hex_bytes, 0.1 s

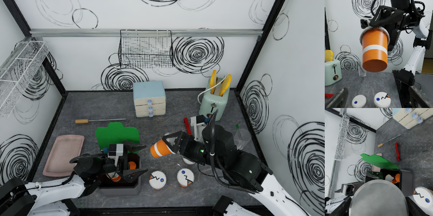R 41 561 308, -73 44 52, 57 82 10, 74. L -64 634 289, 96 -24 12, 11 -3 -99, 88. Camera 895, 1 77 63, 100 -1 0

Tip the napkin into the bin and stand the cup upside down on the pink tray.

7FE8048028008008005497FC8077FF7F680380100F
